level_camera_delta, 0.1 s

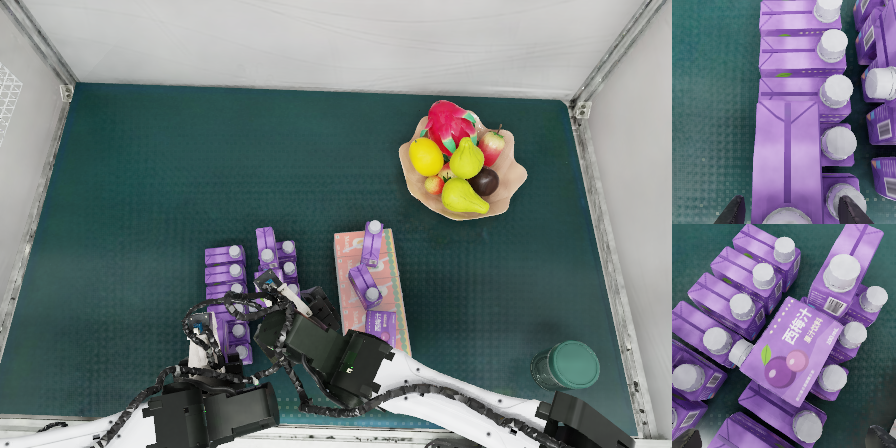R -72 788 179, -43 74 52, 77 0 64, 81. L -183 820 119, -10 75 65, 99 1 13, 48. Camera 907, 1 92 39, 100 -2 0

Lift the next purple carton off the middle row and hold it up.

R500500500500500500501 L493487498498500503501
